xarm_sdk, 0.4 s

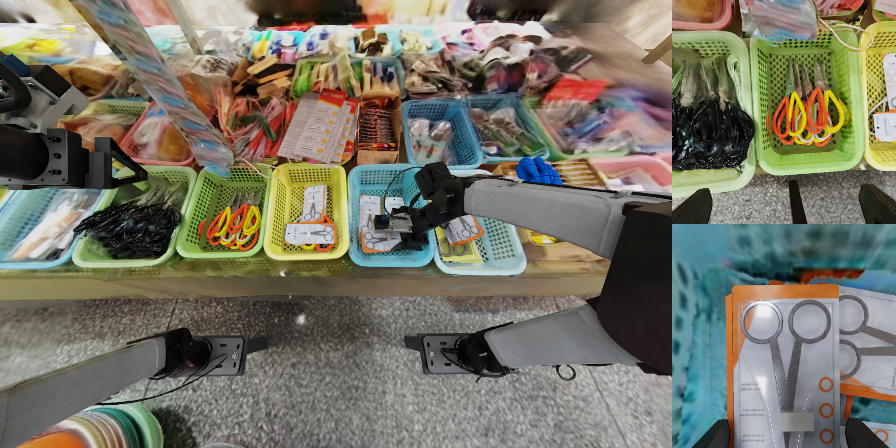R 284 -170 50, 1 44 -90, 100 8 5, 70. L 277 353 328, 47 -2 -88, -2 -100 2, 92. Camera 54 -11 575, 46 0 -89, -1 -100 -1
right.set_servo_cartesian([283.5, -170.3, 49.6, 176.5, -25.8, 96.0])
right.set_gripper_position(648)
left.set_servo_cartesian([276.8, 352.5, 328.4, 179.0, -27.8, -0.6])
left.set_gripper_position(850)

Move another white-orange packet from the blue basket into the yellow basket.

right.set_gripper_position(473)
left.set_servo_cartesian([276.9, 352.5, 328.7, 179.0, -27.9, -0.5])
